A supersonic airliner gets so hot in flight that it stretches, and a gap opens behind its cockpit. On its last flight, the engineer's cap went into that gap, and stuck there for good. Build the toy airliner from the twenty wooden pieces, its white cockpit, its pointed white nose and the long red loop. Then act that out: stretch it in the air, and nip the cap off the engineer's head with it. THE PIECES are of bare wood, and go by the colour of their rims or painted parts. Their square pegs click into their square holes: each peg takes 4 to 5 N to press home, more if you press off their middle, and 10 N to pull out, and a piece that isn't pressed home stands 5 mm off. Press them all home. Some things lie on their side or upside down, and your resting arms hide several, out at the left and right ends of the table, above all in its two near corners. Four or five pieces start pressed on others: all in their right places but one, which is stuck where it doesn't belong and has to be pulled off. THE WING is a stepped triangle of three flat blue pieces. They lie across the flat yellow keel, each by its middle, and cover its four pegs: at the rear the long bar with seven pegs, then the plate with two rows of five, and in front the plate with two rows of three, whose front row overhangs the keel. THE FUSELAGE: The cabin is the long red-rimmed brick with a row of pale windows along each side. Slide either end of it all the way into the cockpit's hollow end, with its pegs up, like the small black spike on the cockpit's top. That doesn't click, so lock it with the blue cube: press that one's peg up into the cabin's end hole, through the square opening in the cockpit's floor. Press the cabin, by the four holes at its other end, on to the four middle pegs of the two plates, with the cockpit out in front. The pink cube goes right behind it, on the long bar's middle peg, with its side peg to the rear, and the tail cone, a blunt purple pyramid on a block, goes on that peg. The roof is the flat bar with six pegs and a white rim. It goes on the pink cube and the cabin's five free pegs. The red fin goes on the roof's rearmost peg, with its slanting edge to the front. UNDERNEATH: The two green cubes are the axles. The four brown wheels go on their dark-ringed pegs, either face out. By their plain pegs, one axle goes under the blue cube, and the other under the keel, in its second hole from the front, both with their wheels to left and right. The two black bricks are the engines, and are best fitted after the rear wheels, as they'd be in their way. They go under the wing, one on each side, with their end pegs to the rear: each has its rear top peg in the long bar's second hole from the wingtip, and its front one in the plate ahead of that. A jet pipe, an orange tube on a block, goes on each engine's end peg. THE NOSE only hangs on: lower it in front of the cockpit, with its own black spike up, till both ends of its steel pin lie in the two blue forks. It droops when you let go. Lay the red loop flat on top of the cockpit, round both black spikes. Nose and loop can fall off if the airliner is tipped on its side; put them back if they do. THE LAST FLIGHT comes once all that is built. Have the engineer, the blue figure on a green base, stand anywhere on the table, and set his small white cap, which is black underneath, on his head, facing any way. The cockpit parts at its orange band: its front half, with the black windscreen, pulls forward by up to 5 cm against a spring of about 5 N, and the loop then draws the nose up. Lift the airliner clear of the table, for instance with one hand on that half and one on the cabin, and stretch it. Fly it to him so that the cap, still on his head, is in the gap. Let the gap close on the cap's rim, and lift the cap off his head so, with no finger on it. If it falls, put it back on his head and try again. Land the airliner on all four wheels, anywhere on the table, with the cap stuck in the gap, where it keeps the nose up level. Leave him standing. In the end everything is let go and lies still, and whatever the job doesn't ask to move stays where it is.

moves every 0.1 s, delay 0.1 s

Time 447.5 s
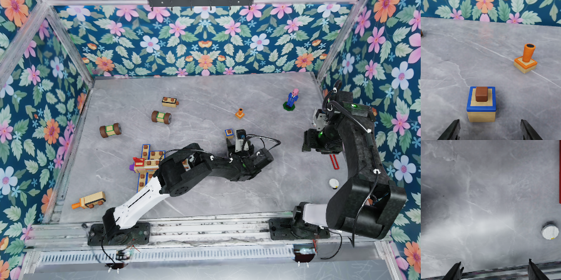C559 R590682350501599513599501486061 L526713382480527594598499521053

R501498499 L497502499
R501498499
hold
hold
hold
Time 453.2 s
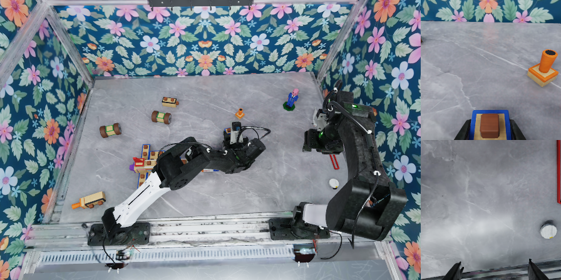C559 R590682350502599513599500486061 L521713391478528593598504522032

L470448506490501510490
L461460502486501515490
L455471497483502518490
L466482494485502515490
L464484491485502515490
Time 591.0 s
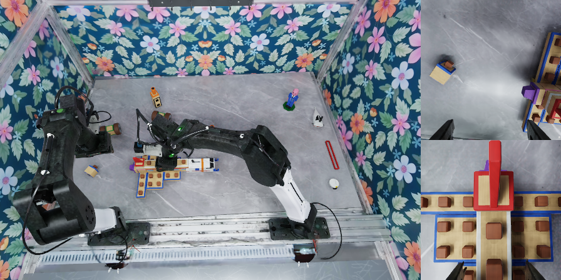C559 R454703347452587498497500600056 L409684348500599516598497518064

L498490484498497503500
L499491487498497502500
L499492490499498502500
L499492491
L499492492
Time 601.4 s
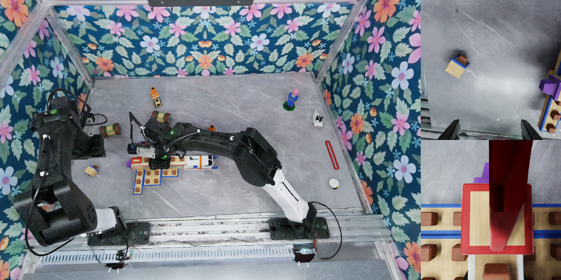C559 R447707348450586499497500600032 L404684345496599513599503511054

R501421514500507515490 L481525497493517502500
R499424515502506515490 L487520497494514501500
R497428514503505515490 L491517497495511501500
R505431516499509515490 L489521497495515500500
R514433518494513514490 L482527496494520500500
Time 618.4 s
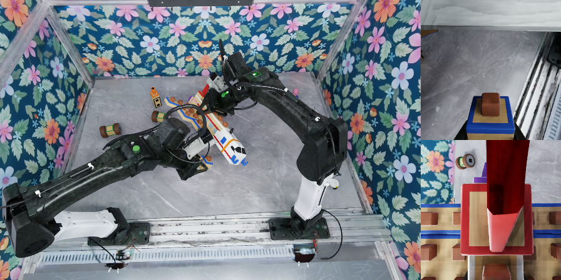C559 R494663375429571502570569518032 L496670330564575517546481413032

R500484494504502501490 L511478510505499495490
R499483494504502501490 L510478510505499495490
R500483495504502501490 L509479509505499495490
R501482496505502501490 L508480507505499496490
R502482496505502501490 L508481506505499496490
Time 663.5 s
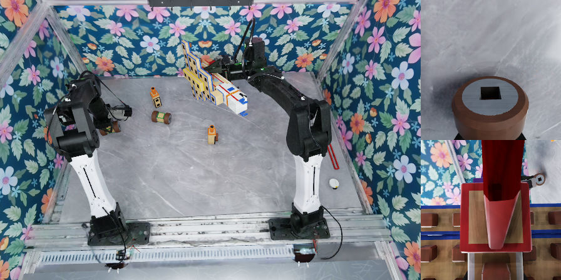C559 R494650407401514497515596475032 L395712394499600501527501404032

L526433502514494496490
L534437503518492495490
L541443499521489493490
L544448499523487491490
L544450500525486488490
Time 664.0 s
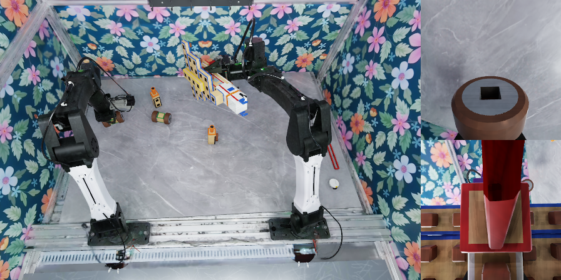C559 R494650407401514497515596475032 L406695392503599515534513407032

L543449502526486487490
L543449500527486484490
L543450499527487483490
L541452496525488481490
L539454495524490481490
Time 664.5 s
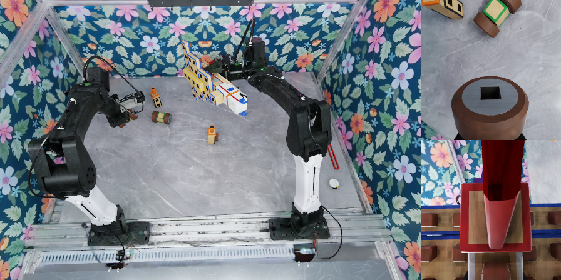C559 R494650407401514497515596475032 L423683386513592538550527418032

L530460500521492484490
L529461497520493483490
L531461495520494482490
L526464495518495484490
L531460496519497482490
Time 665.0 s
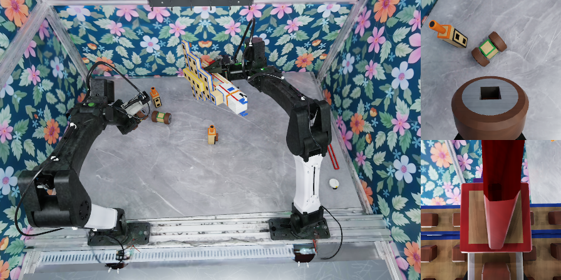C559 R494650407401514497515596475032 L435677379525581554563529427032

L534457500520497479490
L528464502517498483490
L531459505517498481490
L534454509518498478490
L529459508516499482490
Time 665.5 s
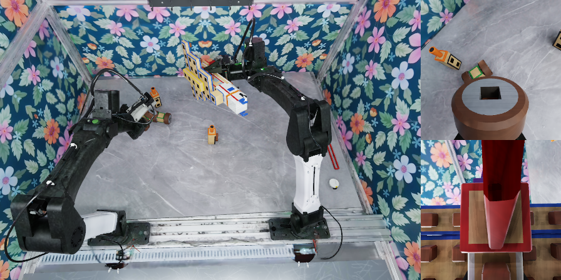C559 R494650407401514497515596475032 L447672376538568563570524433032

L533453506516501479490
L536448506517501476490
L543445501517503473490
L545441496516504471490
L543437493515505470490
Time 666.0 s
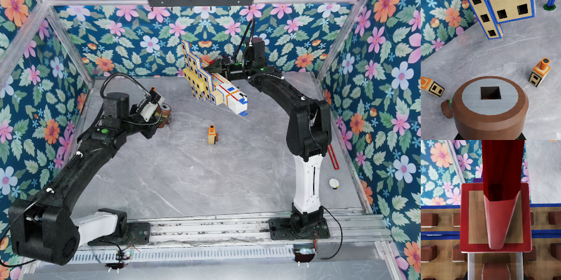C559 R494650407401514497515596475032 L461666375553552567573512433032

L541435490514506469490
L539435485513507468490
L537436481512508468490
L534436476511510469490
L532434472510511469490
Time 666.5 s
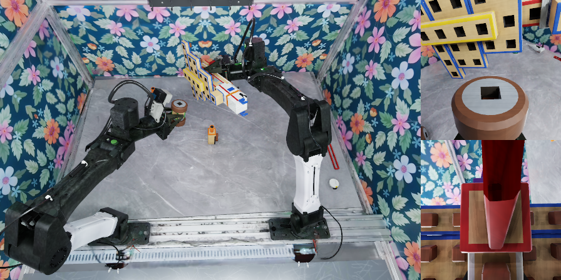C559 R494650407401514497515596475032 L477656370572530563568491427032

L531443477507510472490
L531454482505510476490
L521463490505506482490
L516461498507503485490
L514455503509500486490
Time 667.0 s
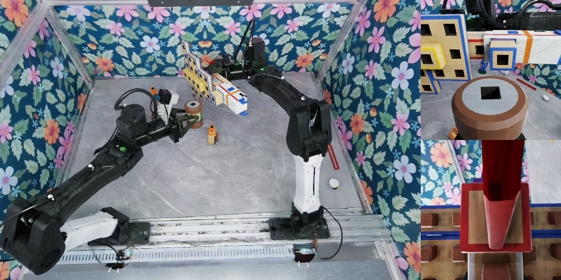C559 R494650407401514497515596475032 L490648363584512553554474420032

L512459504510499488490
L507462505510498491490
L502465505510497492490
L501467505510497494490
L501468505510497494490
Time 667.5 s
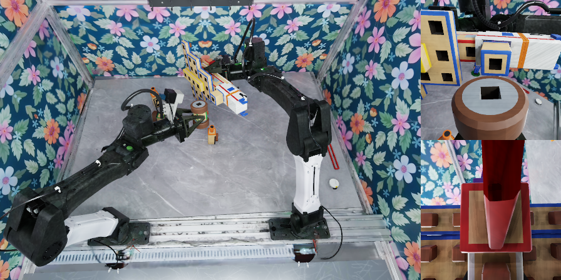C559 R494650407401514497515596475032 L494648363586510550551470419032

L502468505510497494490
L502466506510497494490
L502464505510498494490
L501463505511498493490
L500463504511498493490
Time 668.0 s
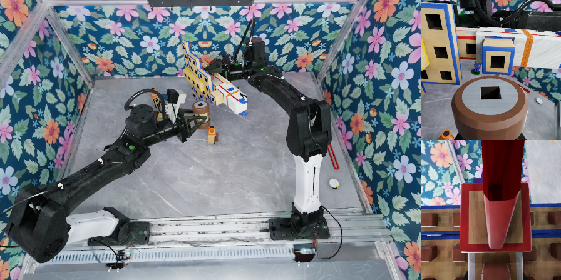C559 R494650407401514497515596475032 L495649364586511551551469420032

L499464504511497493490
L499465504511497494490
L499464503511497494490
L499465503510498494490
L499465503510498493490
L499464503510498493490
L499465504510497494490
L499465504511497494490
L499465504511497494490
L499465503510498494490
L499465503510498494490
L499465503510498494490
L499465504510498494490
L499465504510497494490
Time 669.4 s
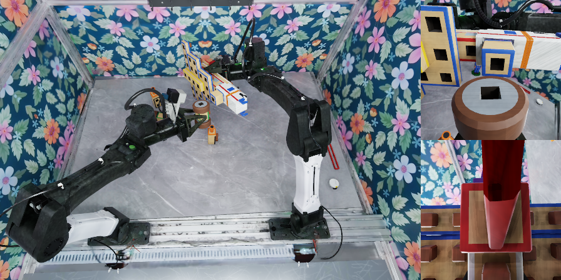C559 R494650407401514497515596475032 L495649364585511551551470420032

L498468503510498494490
L498474502508498495490
L498476501508498495490
L498477501508498495490
L498477501507498495490
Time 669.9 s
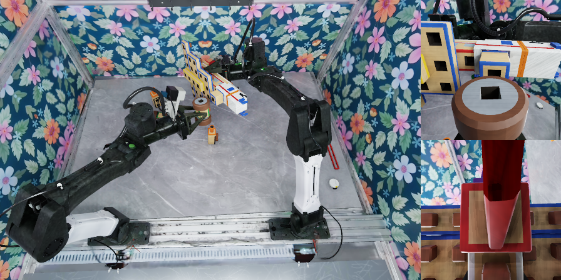C559 R494650407401514497515596475032 L496646365585508551551471419032

L498478501507498496490
L498479501507499496490
L498479501507499496490
L498479501507499496490
L498479501507498496490
L499478502506499496490
L500478504506501496490
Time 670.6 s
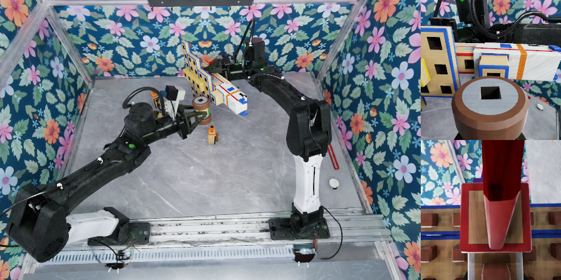C559 R494650407401514497515596475032 L496645365585507552551472419032

L501479504505501497490
L503481504505501497490
L503485503504500497490
L503487502504500498490
L503487502504500498490
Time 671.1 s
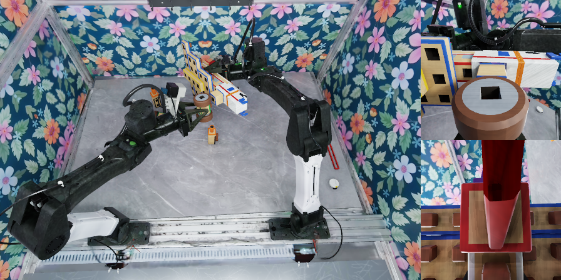C559 R494650407401514497515596475032 L497643366586505551550472418032

L502485502504500497490
L501485503504499497490
L501485502504499497490
L501485502504499497490
L501485502505499497490
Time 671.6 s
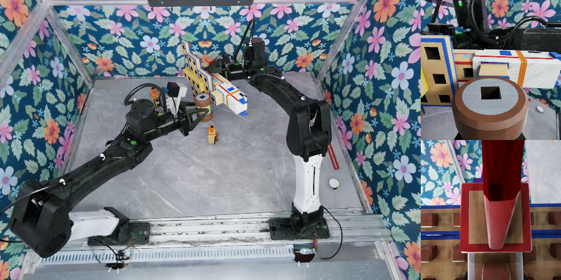C559 R494650407401514497515596475032 L497644366586506551550472418032

L501485501504500497490
L500485501504500497490
L500485501504499497490
L500485501504499497490
L500485501504499497490
L500485501504499497490
L500485501504499497490
L500485501504499497490
L500486500504500498490
L500490500503500498490
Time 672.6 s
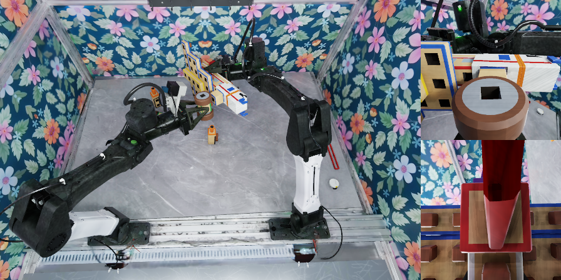C559 R494650407401514497515596475032 L497642367586504551550473418032

L500494500
L500498500
hold
hold
hold
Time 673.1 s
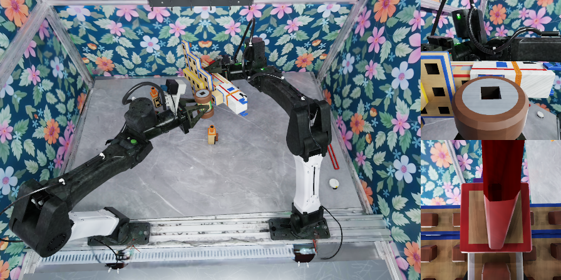C559 R494650407401514497515596475032 L497640367586502551550474417032

hold
R497500498
R494500496500499500490
R492500494500498500490
R490500492
R487500491500497500490
R486500490500497500490
R489500492
R492500494
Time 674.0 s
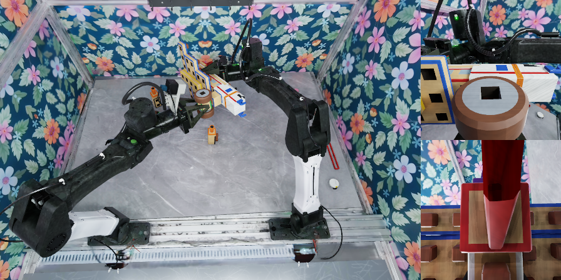C559 R492650405401515495515596475032 L497640367586501551550474417032

R494500495
R497500497
R499500499
R501500501500500500490
R502500501
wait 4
R498500499 L502501501500499500490
R496500498 L504502502499497500490
R494500497 L505502502
R493501496 L506503503
R490500495 L506503502
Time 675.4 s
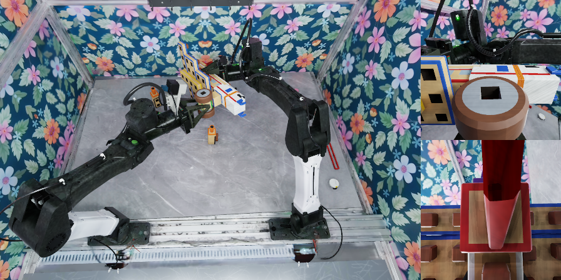C559 R492650406401515496515596475032 L498640367585501553551474418032

R488501494500499499490 L506504502499501501490
R489501494 L505504501
R489500494 L505503501
R489500494 L504504501
R489500494 L504504501
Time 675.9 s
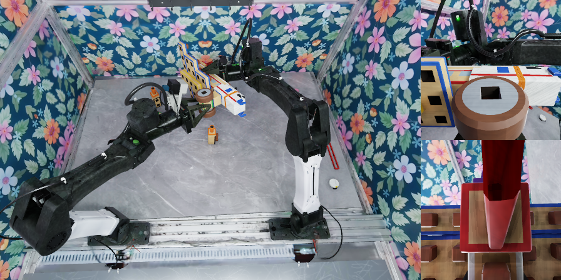C559 R492650406401515496515596475032 L498640367585501553552474418032

R489501494 L504504500
R489501494 L504504500
R489501494 L504504500
R489501494 L504504500
R489501494 L504504500
R491501495 L503504500
R491501495 L502504500
R491501495 L502504500
R495501499500500500490 L502502501499500500490
R498500501501501500490 L501500501
R500500502 L501498501
R501501503 L501498501500500499490
R503500504 L500498501
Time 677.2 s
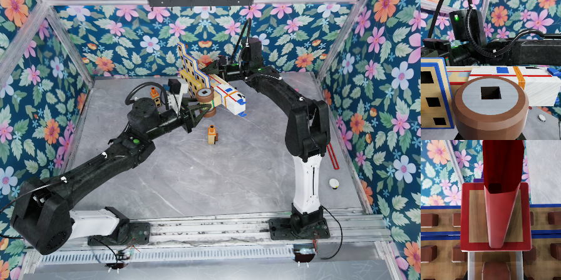C559 R491650405401515496516596475032 L499639367585501553551474418032

R505500505501502500490 L499497501
R508501506 L498497501
R510501507 L498497501
R510501507 L498497501
R510501507 L498497500
R509501506 L498497500
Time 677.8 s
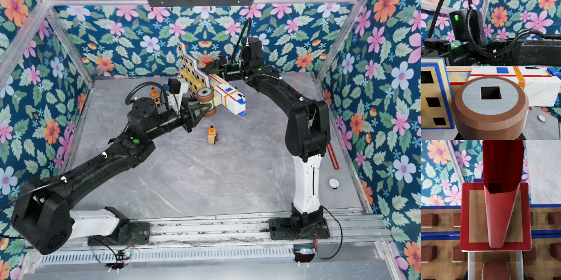C559 R492650405401515496516596475032 L499639367585501553551474418032

R508501506 L498498500
R508501506 L498498500
R508501506 L498498500
R508501506 L498498500
R508501506 L498498501
R508501506 L498498500
R507501505 L499498499
R507502505 L499498499
R507502504 L499498499
R506502504 L499498499
R506502504 L499498499
R506502504 L499498499
R507502505 L499498499
R506502504 L499498499
R506502504 L499498499
R506502504 L499498499
R506502504 L499498499
R506502504 L499498499
R506502504 L499498499
R503502502 L499498499
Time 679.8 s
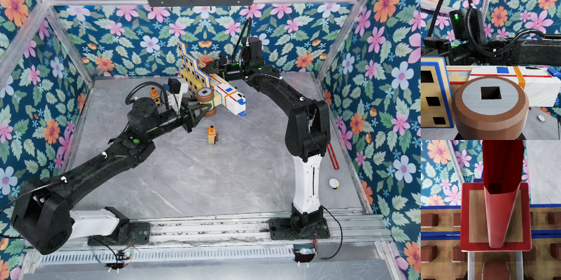C559 R492649406401515496516596476032 L499639367585501553551473418032

R500502500 L499499498500499500490
R499503500 L499499498
R500502500 L499499499500499500522
R500503500 L500500500500500500522
R500503500 L500499500500500500520
R496503497
R491504494 L501502501
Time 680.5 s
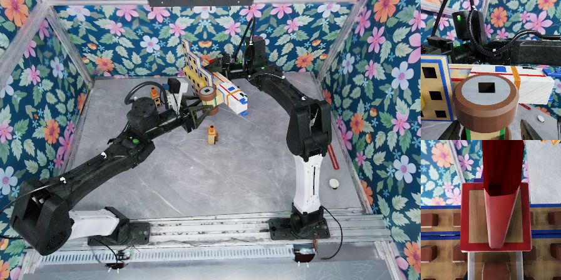C559 R495649408401515499515596477032 L499638367585500553551473418053

R490504493 L500503501
R489504492498498500490 L500503501
R489504492498498500490 L500503501
R489504492498498500490 L500504501
R489505492497498500490 L500504501
R489505492497498500490 L500503501
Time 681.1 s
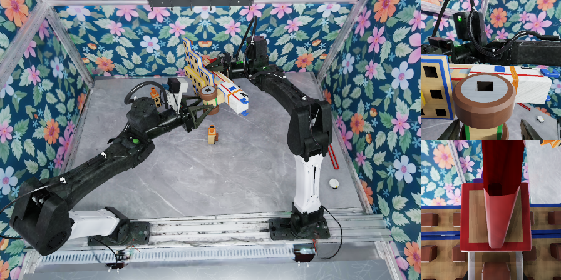C559 R495649408401515499514596478032 L499638367585500552551473418053

R490504492497498500490 L500503501
R490503492497498500490 L500503501
R490503492497498500490 L500503501
R490504492497498500490 L500503501
R490503492497498500490 L500503501
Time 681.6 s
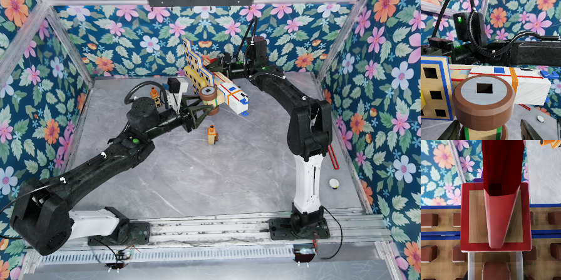C559 R495649408401514499514597478032 L499638367585500552551473418053

R490503492497498500490 L500503501
R490503492496498500490 L500503501
R490503492496498500490 L500503501
R490503492496498500490 L500503501
R490503492496498500490 L500503501
R490503492496498500490 L500503501
R491503493497498500490 L500503501
R494501495 L500503501
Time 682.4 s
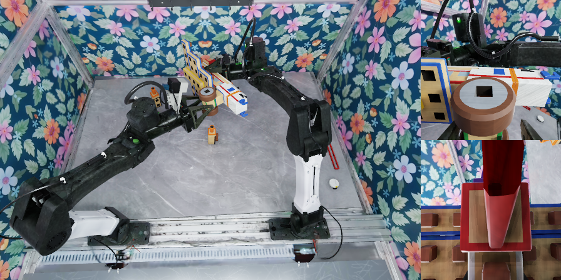C559 R494650407401514498514596477032 L499638367585500552551473418053

R498499498 L500503501
L500503501
L500503501
L500502501
L498502499
L495502497
L489503493
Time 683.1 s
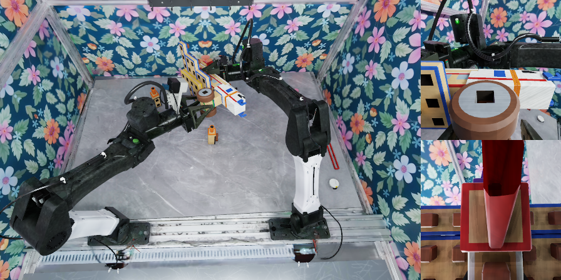C559 R492650406401514497515596476032 L499638367585500553551473418053

L484503489
L478501483
L476499479
R508496503501502500490 L479498480502503500500
R515493505501503500490 L484498481502503501500
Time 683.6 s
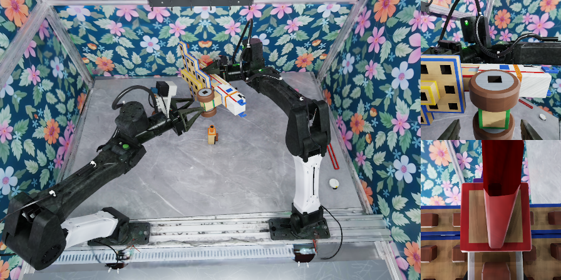C559 R492650406401514497515596476032 L491638364583500555553474419053

R525491511502506500490 L491506497500500505500
R534489517503508500490 L494515511499497509500
R541489521503510500490 L494522519499495514500
R542489522502511500490 L493520522500495516500
R537489519502510500490 L493515519502495515500
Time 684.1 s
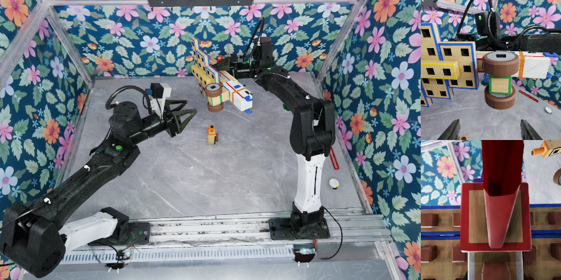C559 R503651413401515505513596474032 L486642366582507557557477421053

R531493517501508500490 L491517521503495518500
R528496516501507500490 L490523524503494522500
R523496513501506500490 L487528527502494526500
R519496511501505500490 L484530526502495528500
R511496507501503500490 L482532523501497529500
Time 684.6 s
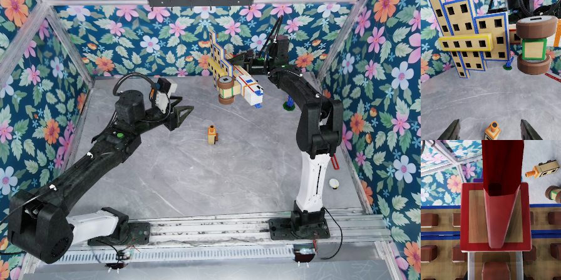C559 R515651420402515515510595472032 L482649375573525564567492426053

R505496504 L480533520500498529500
R501496503 L479533517499500529500
R501496502 L478533515498502530500
R500496502 L478532512497504530500
R500496502 L477532510497505529500
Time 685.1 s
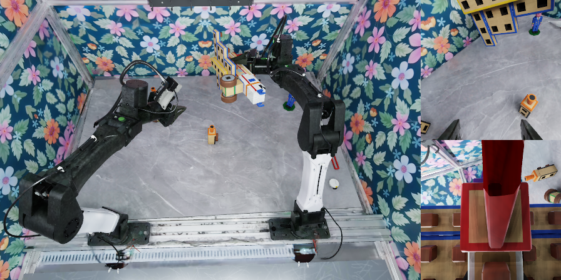C559 R517651421403515517510595472032 L474660384559549565568513428053

R500496502 L478530510495506529500
R500496502 L479528512494507529500
R500496502 L482524518494509528500
R500496502 L483524521493510527500
R500496502 L484525523491511527500
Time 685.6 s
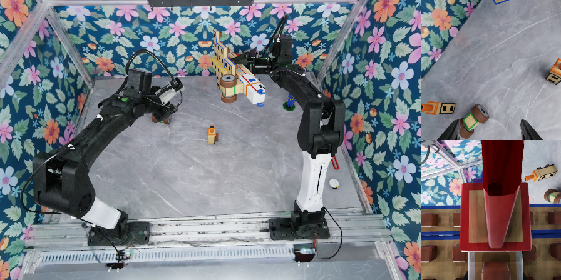C559 R517651421403515517510595472032 L467669392543569558556530423053

R500496502 L484526522490512526500
R500496502 L484527519488513526500
R500498502 L482530515487514525500
R501501501 L481532511486515524500
R500503501 L480534508485516524500
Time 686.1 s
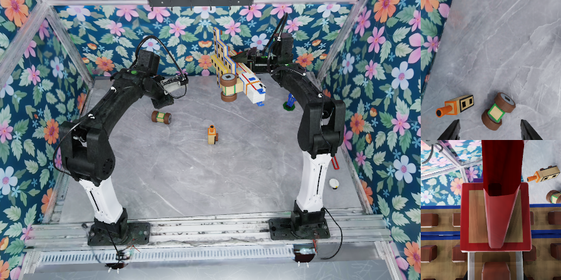C559 R517649421403514517509596474032 L462676405527585546536536414053

R500503501 L479535504484516523500
R500503501 L479536501483517522500
R501503501 L478538496481518521500
R500503501 L477538493480518520500
R500503501 L476538489480518519500
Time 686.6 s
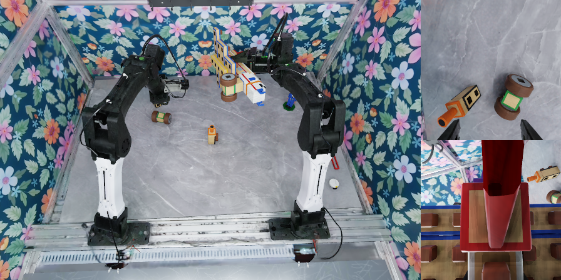C559 R517649421403514517509596474032 L455686413511595530512529405053

R500503501 L477537485479518517500
R500503501 L482528483483514513500
R500503500 L485525482484513509500
R500503500 L488522481484512507500
R500503501 L490519484486511505500
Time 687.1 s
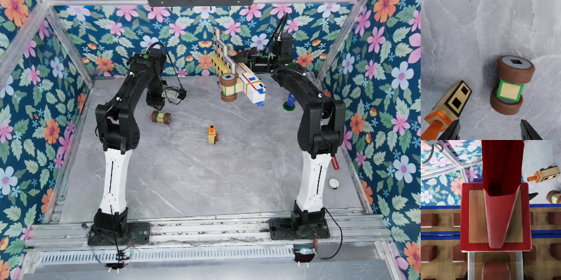C559 R517649421403514517509596474032 L449696413499599515492515401053

R500503501 L495520485487510502500
R500503500 L498520482487508501500
R500503501 L502517484489507499500
R500503500 L503515486490505499500
R500503500 L503515486491504498500
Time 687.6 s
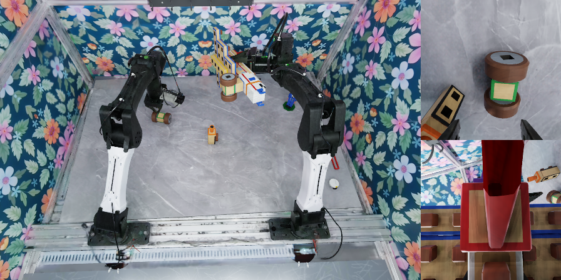C559 R517649421403514517509596474032 L447700412498600508483507402053

R500503501 L503516487492503498500
R500503500 L503516487492502498500
R500503501 L502514488493502498500
R500503500 L503510490494501498500
R500503501 L502509490494501498500
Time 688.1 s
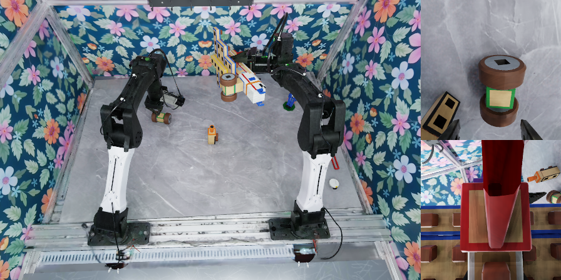C559 R517649421403514517509596474032 L448703412498600505481505402053

R500503501 L503508490494501498500
R500503501 L503507490494501498500
R500503501 L503507490494501499500
R500503500 L502507490494501499500
R500503500 L502507490494501499500
R500503500 L502508489494501499500
R501503500 L502508490494501499500
R501503500 L502508489494501499500
R500503500 L502508489494501499500
R500503500 L502508489494501499500
R500503500 L502508489494501499500
R500503500 L502508489494501499500
R500503500 L502507490494501499500
R500503500 L502505491495501499500
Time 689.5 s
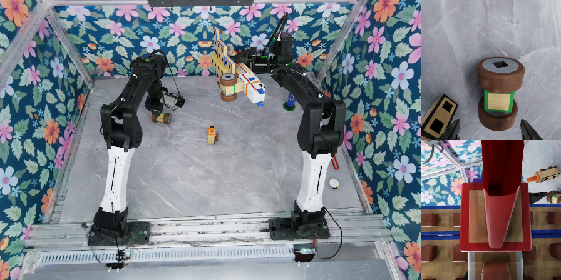C559 R517649421403514518509596474032 L448704411499600504481504402053

R500503500 L501504493496501499500
R500503500 L501504495497501499500
R500503500 L501504495
R500503500 L500504495
R500503500 L500504496
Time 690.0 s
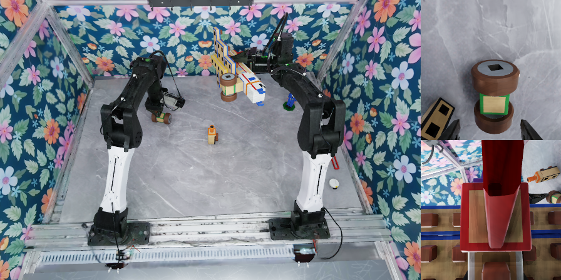C559 R517649421403515518510596474032 L448705410500600502481502402053

R500503500 L500503497
R500503500 L500502497
R500502500 L500502497
R500502500 L500502497
R500502500 L500502497
R500502500 L500502497
R500502500 L500502497
R500502500 L499513498497501500500
R500502500 L498523499496502499500
L498524499496502499500
R500502500 L498515502499502498500
L500502505503501498500
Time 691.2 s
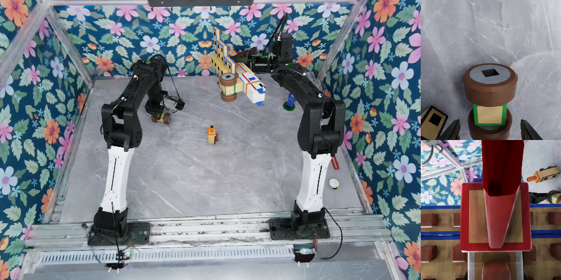C559 R517649421403515518510596473032 L447709409500600499479499402053

L502501504503501499500
L503502503
L503501502502500500500
L503499502
L504497503
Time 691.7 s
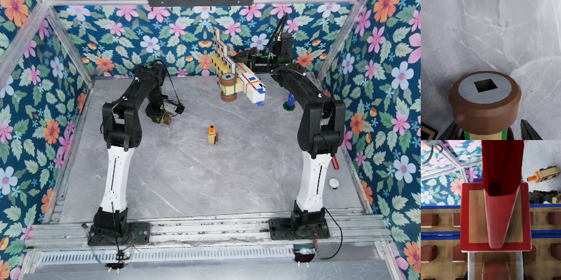C559 R517649421403515518510596473032 L447714409500600498479498402053

L504499502
L503499501
L503497503
L503495503
L504493503
